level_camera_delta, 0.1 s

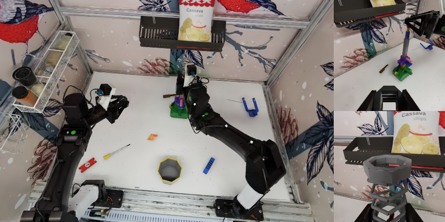R 83 595 560, -16 -1 99, 99 1 16, 39. L -165 615 427, 68 25 68, 71 0 -71, 31. Camera 935, 1 85 53, 100 -1 0

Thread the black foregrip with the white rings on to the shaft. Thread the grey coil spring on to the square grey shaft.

R500507506501499499461 L500500500500500500469
